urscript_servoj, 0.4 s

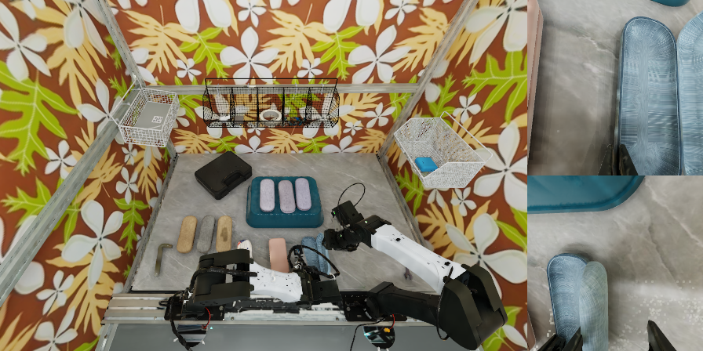R joints 25 69 41 -46 -8 28, 202 -179 64, 17 24 -95, 0 -97 -25, 49. L joints -87 113 66 -28 -38 -91, 124 -80 23, 63 -18 -76, 6 -96 27, 5. Camera -117 63 864, 64 1 -77, 0 -100 -1
servoj([0.4411, 1.2114, 0.7149, -0.8004, -0.1394, 0.4916]) # right
rq_move(120) # right
servoj([-1.5179, 1.9688, 1.1555, -0.4920, -0.6686, -1.5869]) # left
rq_move(240) # left

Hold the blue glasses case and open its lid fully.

servoj([0.4282, 1.1966, 0.6912, -0.8042, -0.1608, 0.4723]) # right
rq_move(121) # right
servoj([-1.5182, 1.9682, 1.1555, -0.5030, -0.6632, -1.5905]) # left
rq_move(255) # left
